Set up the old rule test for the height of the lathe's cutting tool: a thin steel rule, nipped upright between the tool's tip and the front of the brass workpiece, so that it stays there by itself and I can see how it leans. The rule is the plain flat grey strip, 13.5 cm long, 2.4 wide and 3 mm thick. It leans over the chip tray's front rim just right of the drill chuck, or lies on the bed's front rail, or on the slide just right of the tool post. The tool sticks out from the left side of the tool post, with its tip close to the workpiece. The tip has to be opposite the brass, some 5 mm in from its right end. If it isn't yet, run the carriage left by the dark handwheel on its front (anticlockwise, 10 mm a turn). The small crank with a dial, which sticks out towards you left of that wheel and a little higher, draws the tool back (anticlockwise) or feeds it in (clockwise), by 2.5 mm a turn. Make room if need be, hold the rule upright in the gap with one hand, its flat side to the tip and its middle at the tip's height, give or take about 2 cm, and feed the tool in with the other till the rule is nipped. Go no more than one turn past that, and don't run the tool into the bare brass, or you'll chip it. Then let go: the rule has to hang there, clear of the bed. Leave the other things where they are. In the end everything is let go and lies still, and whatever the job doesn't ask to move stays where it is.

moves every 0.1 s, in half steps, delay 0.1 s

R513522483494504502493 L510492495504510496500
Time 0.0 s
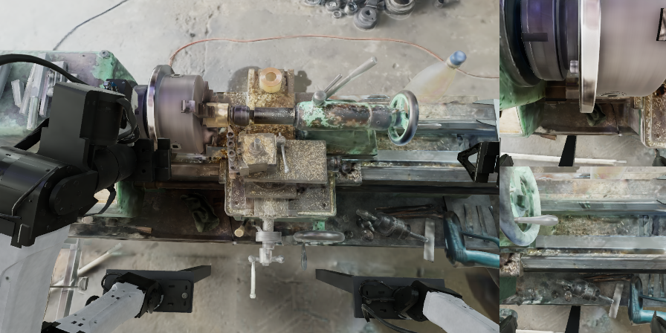C574 R601625289500588548600502496092 L451626295502589546600499497092

R526542463486508501493 L521486489508518492500
R533554450482510503500 L527478484513526491500
R533550444484508501492 L529470478515530489493
R531548442486508501492 L533466476517534489493
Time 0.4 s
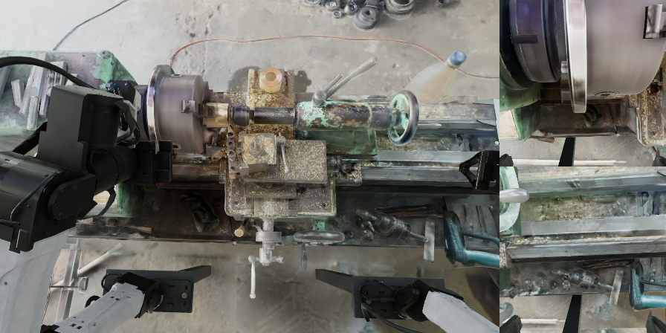C574 R606633284501592539599503490083 L453625294507588548600497492091

R529548442486506501500 L537468476515536489500
R529550444484506501492 L539472476515538489500
R529552444484506501492 L539472476515538489500
R531552444484506501500 L540470474517538489500
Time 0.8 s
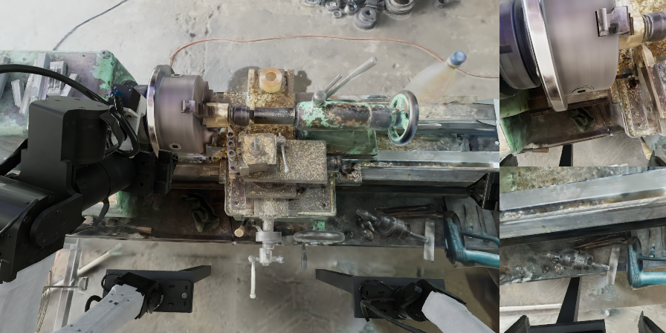C574 R612642275502596529598504482072 L457621292519584552597492477086

R533552444484506501492 L540468474517538487493
R535552446484504499492 L540468474517538487493
R537552448484504497500 L540470474517538489500
R537552446484504497492 L538470474517538489500
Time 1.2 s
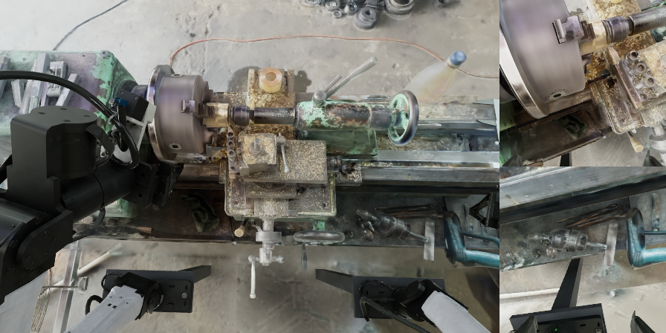C574 R617653266499598518596506474063 L462617289532578553592488461080

R539554446482504497492 L538470472517538487500
R539554446480504497500 L540468472517538487500
R535562452482504497494 L540466470517538487492
R531572456482502499495 L540466470517538487492
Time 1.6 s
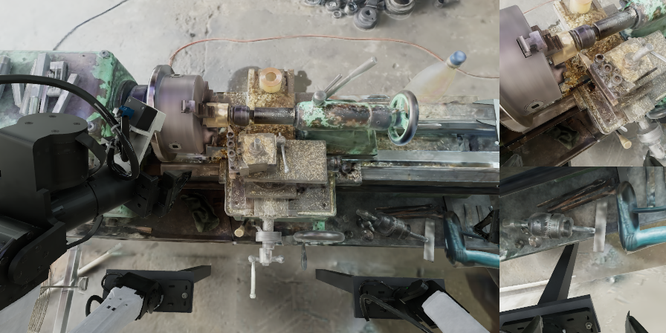C574 R623662258499600509595504468054 L468614286545573551583486447078

R522570461484502501500 L538466472519536487500
R514574469488498499500 L538466472519536487500
R509578479492496500500 L536466470519538487500
R503580480494496500500 L538466470517538487500
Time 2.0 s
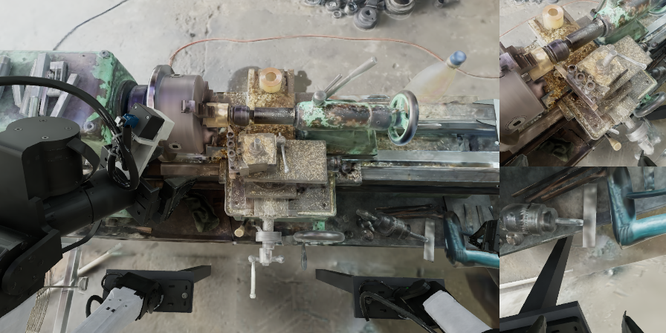C574 R627674253500600504594501465050 L473610284557567548574485434072

R501582484494496502500 L538466470519538487493
R499584484 L538464468519538485493
R499584486 L536464468519538485500
R497584484 L536464466519538485500
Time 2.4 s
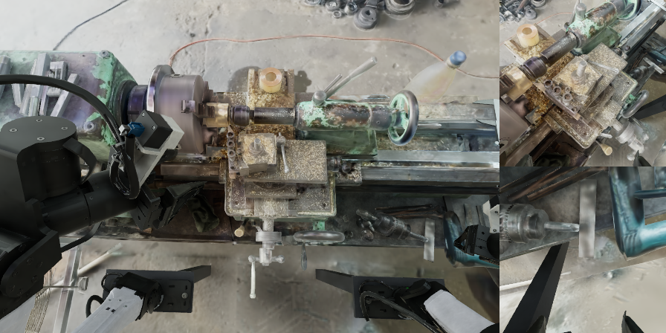C574 R627689252500600503594501466050 L478607281567560542562486422066

R497584484 L536464466519538485500
R497584484 L536464466519536485500
R495578484 L536464466519536487493
R495570486 L532468468517534487493
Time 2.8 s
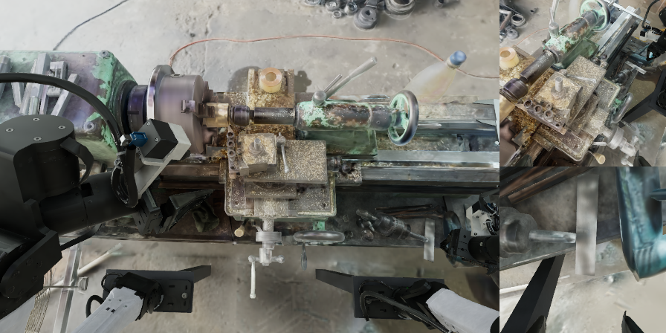C574 R627703251500600503594501466050 L483603278577554535548488413064

R495558486 L528470472517530489500
R497548488 L525472475515526489500
R497538488 L523474479513524491500
R499526490 L517478483510518493500
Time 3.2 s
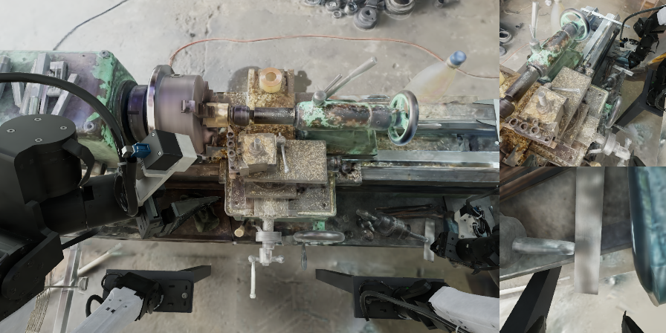C574 R627713250499600502594501466050 L486601275583548529538490408059

R499514490 L519478483510520493500
R500506492 L519474481513520491500
R502502494 L521472481515522491500
R502502494 L521470479515522491500
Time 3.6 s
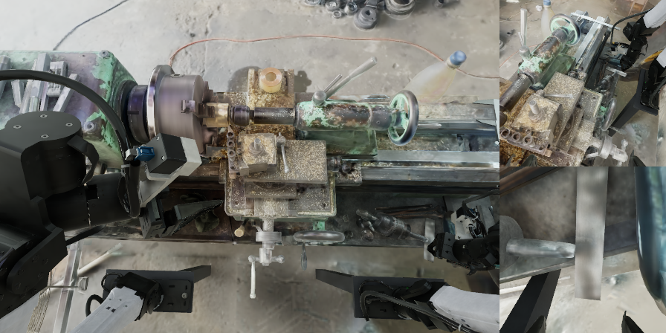C574 R626715250499600502594502466050 L488600274585546524531491405059

R502502494 L521470479513522491500
R502502494 L519468481515522489500
R500502496 L515468483515518491500
L511470483513514491500
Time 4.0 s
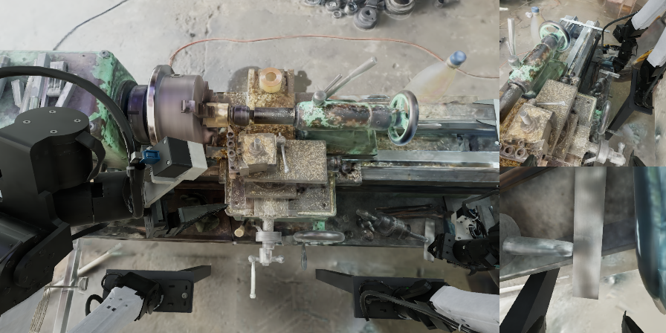C574 R627716249499600501594501467050 L490599273588544519524492403059

L507472484512510493500
L507474486510508495500
L505476486510508495500
L505476488510508495500
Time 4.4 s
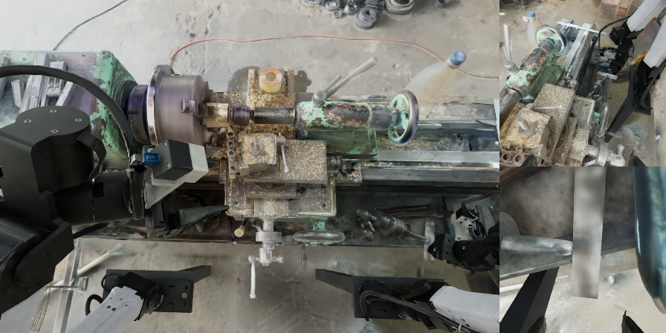C574 R627716249499600501594501467050 L491598272589543517522494403059

L503478490508506494500
L502484492506504496500
L500490496
L500494496
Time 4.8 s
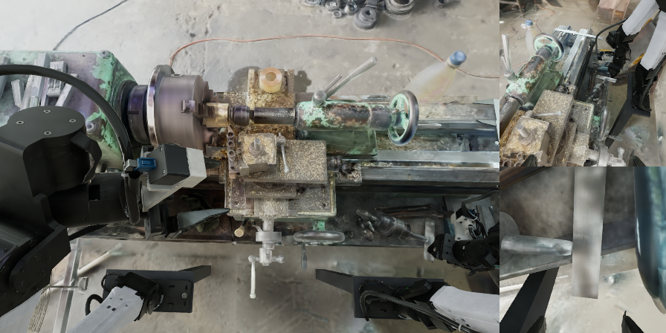C574 R627716249499600501594501467050 L492596271590540516519496402059

hold
hold
hold
R502522498498502492490
R504540498497502488490
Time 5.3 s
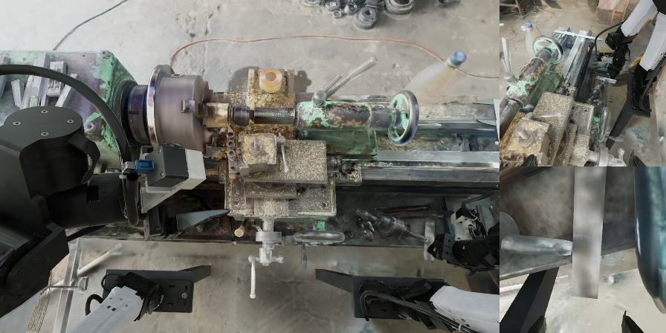C574 R627716249501600502594500467048 L492595271590540516519497402059

R499546490491504489495
R493530490490504493500
R496524492494504496500
R500522494
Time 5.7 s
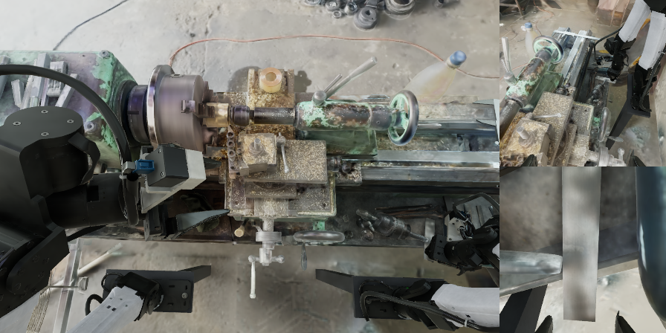C574 R628723248506600499594494466041 L492595271590540516519497402059

R498522494
R496514494
R498512496
R500512496
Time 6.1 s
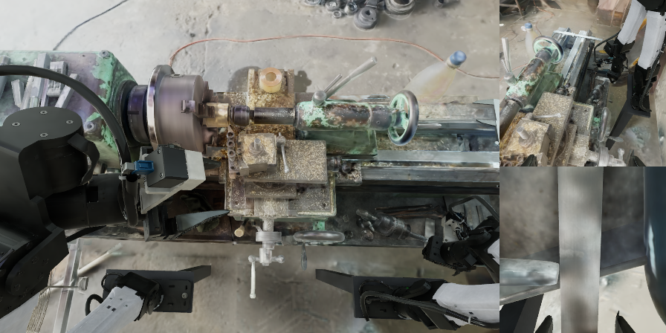C574 R627726248507600499594493466041 L492595271590540516519497402059

R500516494
R498516494
R498514494
R498508494
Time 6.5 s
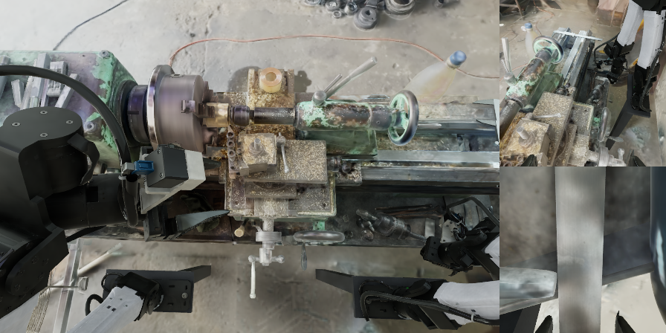C574 R627729248507600499594493466041 L492595271590540516519497402059

R500504496
hold
hold
hold
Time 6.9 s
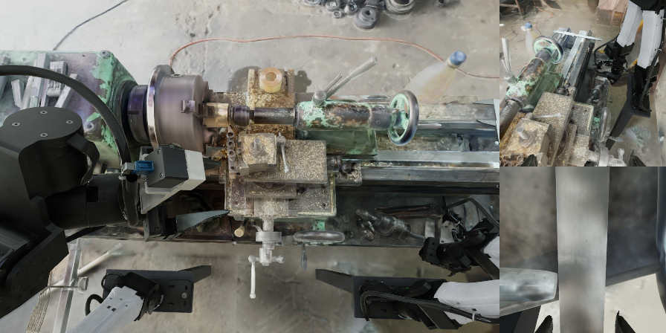C574 R627730247507600499594493466041 L492595271590540516519497402059

hold
R502500500498500500460
R502500500500500500460
R502500500500500500478
R502500502500500500478
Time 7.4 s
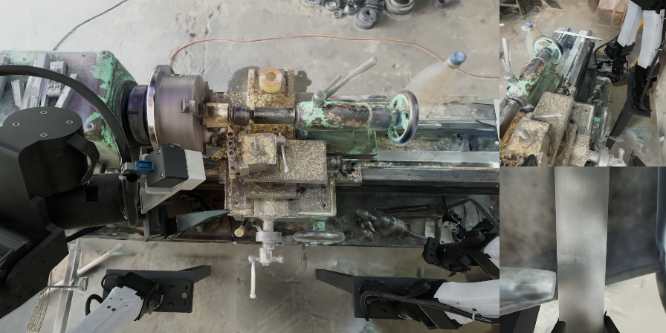C574 R627730247507600498594493466023 L492595271590540516519497402059

R502500502500500500478
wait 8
R502470502
R502440502
R510406509
R527388524509500488490
R530366530511500487490
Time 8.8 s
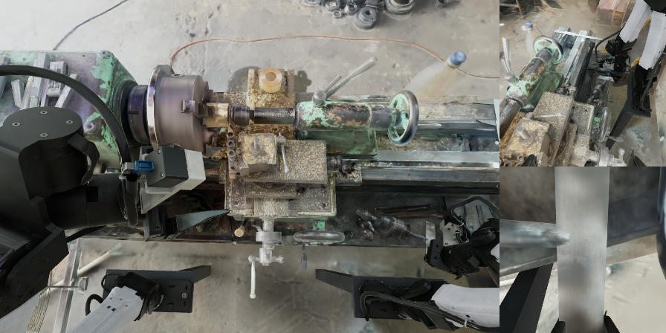C574 R624720244502600493594496466024 L492595271590540516519497402059

R528350532511500489490
R528338534513502487490
R530334538513502485490
R516338537513502487490
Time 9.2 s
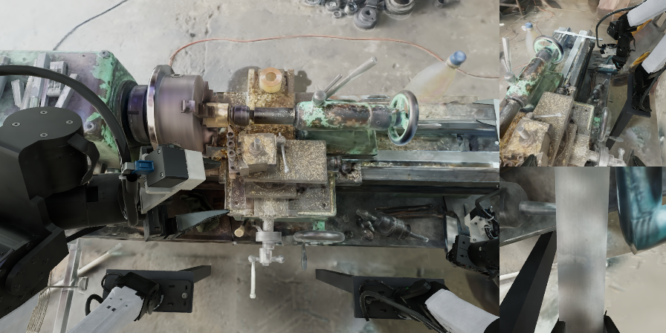C574 R626696246502600493594496466024 L492595271590540516519497402059

R504342538513500489490
R484350541519496489490
R467356546525494489490
R445364553539486490490
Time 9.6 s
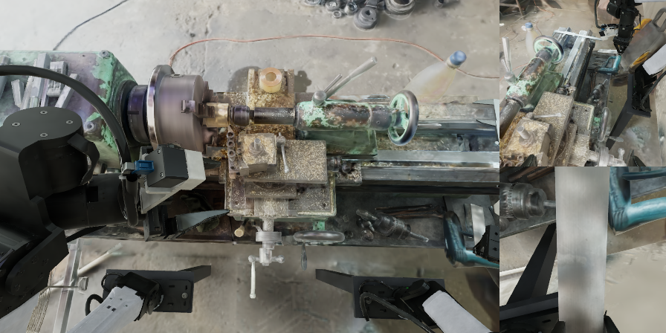C574 R625671250504600495595495469024 L492595271590540516519497402059

R426370560550480493490
R402380562556474497490
R384386563558472501490
R370398559556472505490
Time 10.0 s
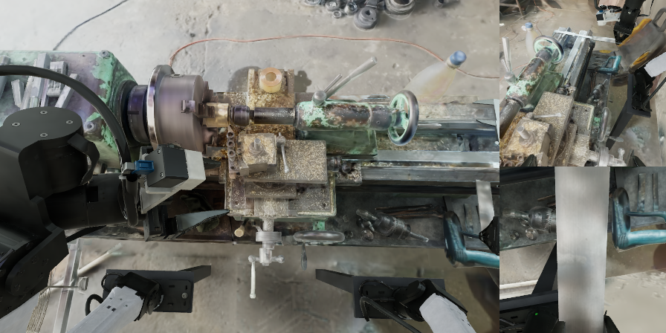C574 R614652258509598516598494482024 L492595271590540516519497402059

R363406550556474509490
R364424536549468525490
R370434529544460537490
R368444524539448544490
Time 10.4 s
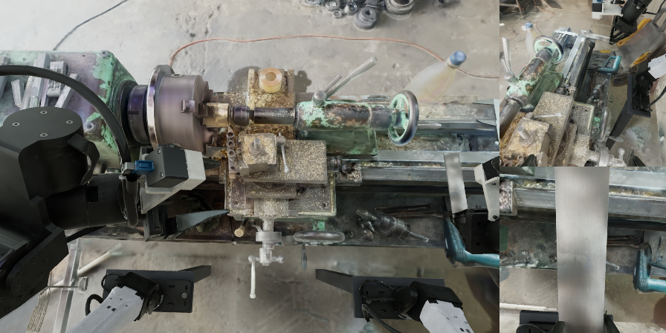C574 R593640266499591541600499505024 L492595271590540516519497402059

R359448518539434548490
R349454507539428550490
R342466497535422550490
R338476489531418550490
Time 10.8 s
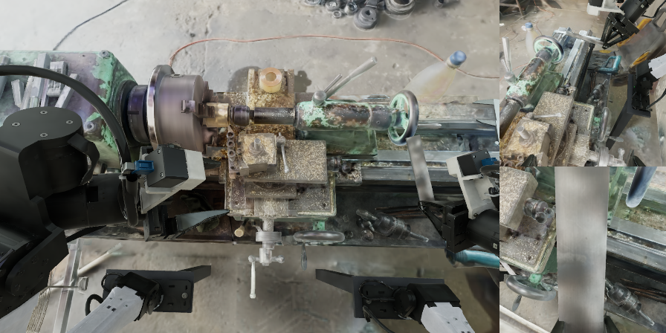C574 R574633272467577554592514536024 L492595271590540516519497402059

R343476483529418550490
R347476477527418548490
R349474471527416546490
R351476471525416546490
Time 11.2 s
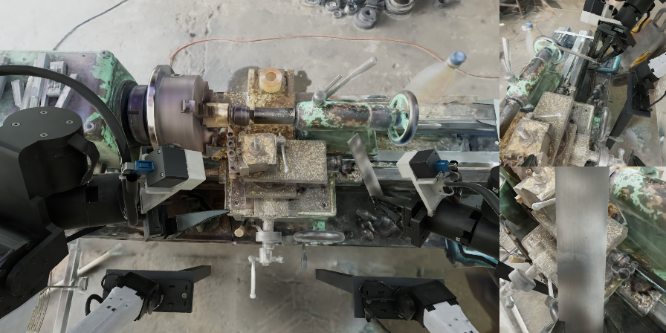C574 R550630275431556547566520573024 L492595271590540516519497402059

R356482468524414543490
R360482464522414541490
R364482460524414539490
R368482458524414539490
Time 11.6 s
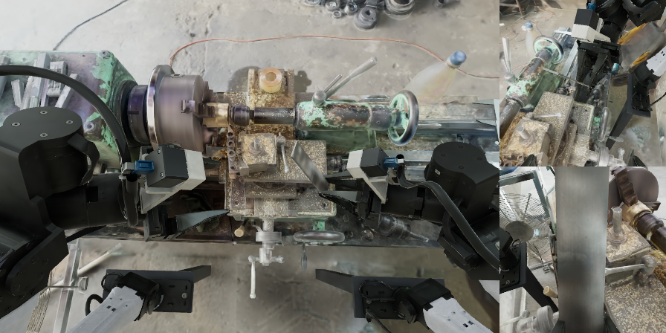C574 R526627277408532522527514595024 L492595271590540516519497402059

R372482457524414537490
R420488455513436525490
R464478458507460514490
R494456464509476515490
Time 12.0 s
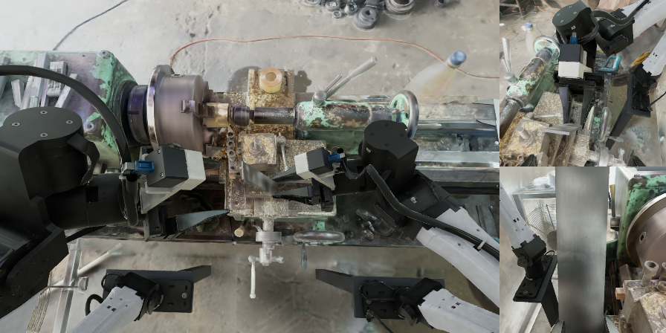C574 R507630277402518491492508599024 L492595271590540516519497402059

R498452470511482513490
R498460472509486511490
R499462476510488509490
R499470480506490508490
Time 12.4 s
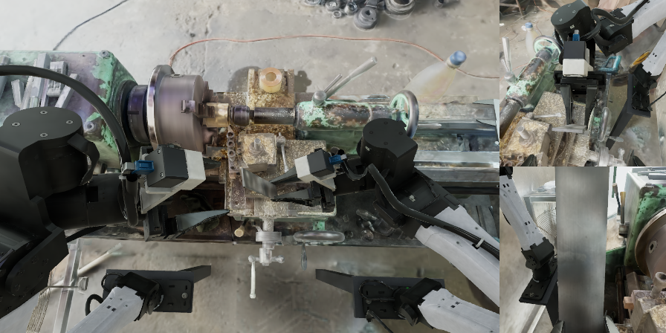C574 R507628275402515486487505599024 L492595271590540516519497402059

R501476484506494506490
R503484488
R502490494
R502496500
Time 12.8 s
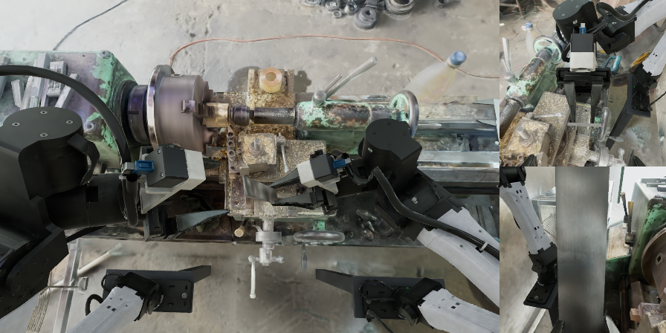C574 R507624272402513482483502598024 L492595271590540516519497402059

hold
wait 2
L516508501500500498494
L530514502500502496494
L536522502
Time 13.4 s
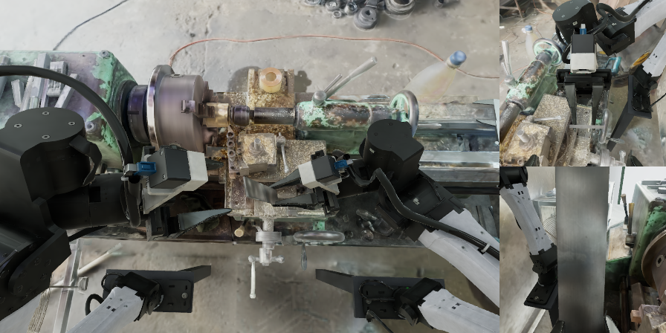C574 R507624272402512482482502598024 L493595270591538516517499402055

L522522503494498500500
L518520505494496500500
L516516505
L518516503
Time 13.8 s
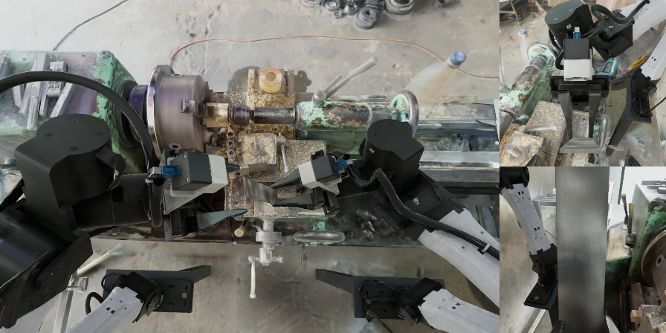C574 R507624272402512482482502598024 L498597270592537514516499401054

L516516505
L516516507498496500500
L514514507
L514514505
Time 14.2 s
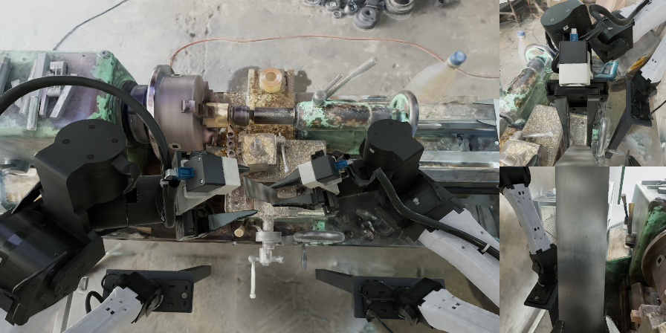C574 R507624272402512482482502598024 L501599270592536514516498401054

L510512505
L504510504
L500506506
L500504504
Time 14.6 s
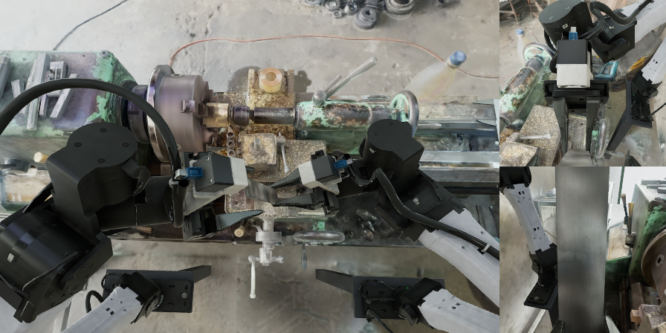C574 R507624272402512482483502598024 L503600270592537514516497401054

L500504504
L500504504
L500504502
hold
hold
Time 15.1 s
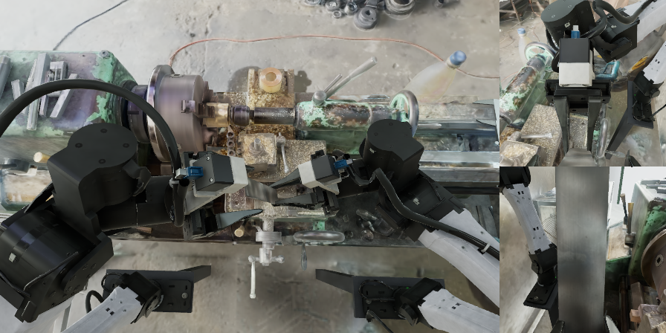C574 R507624272402512483483502598024 L503600271592537515517497402054

L500500500500500498460
L500500500500500498460
L500500498498502500468
L500502494496504500477
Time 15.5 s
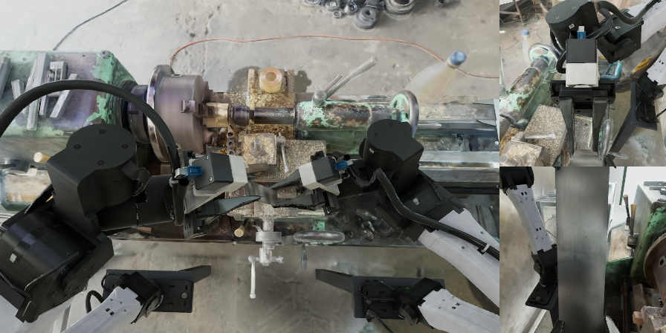C574 R507624271403512481481502598024 L503600272592536517519499402024

L500502496498504500477
L500502496498504500477
L500502496
L502500494
L502500494
L502500494
L502498496
L502498496
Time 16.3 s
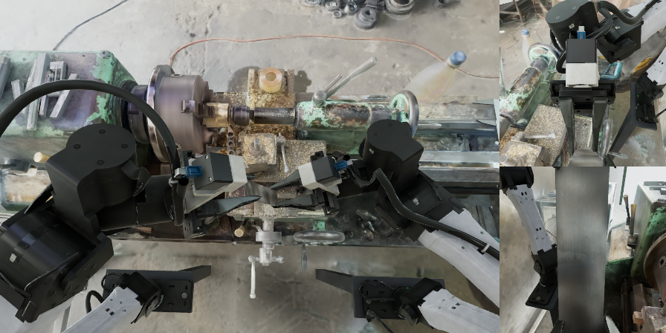C574 R507624271403512481481502598024 L502600272592536517519498402024

L502498496
L502498496
L502498496
L502498496
L502498496
L502498496
R500500500500500500522 L502498496
R500500500500500500522 L502498496
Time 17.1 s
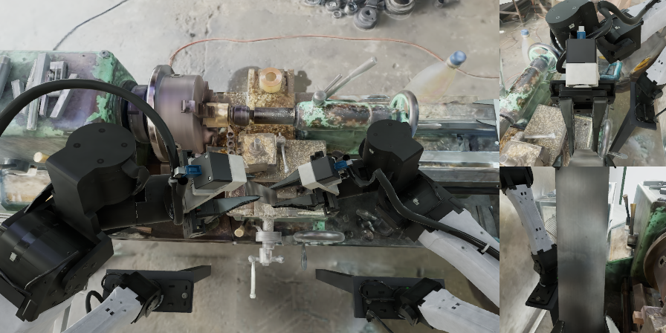C574 R507624271403512481482502598025 L502600272592536516518498402024

R500500500500500500518
L500494506
L500494506504494498490
L500494506502494498490
R530500498504498498505 L498494506
